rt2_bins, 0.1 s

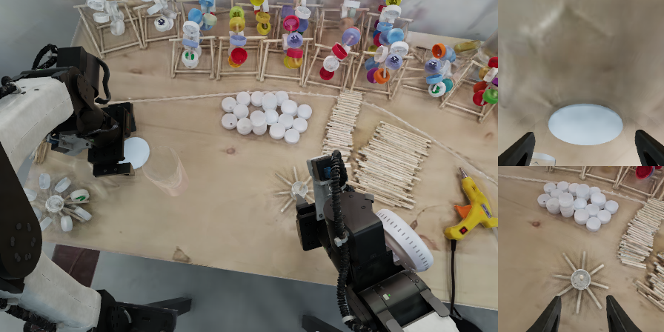R 261 -84 95, 66 30 -69, 41 -91 -1, 44. L 324 279 19, 3 -17 -99, 98 21 -1, 93. Camera 105 4 700, 31 4 -95, 14 -99 0

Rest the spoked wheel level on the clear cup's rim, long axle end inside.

0 131 129 120 126 131 128 157 124 128 137 126 132 127 0
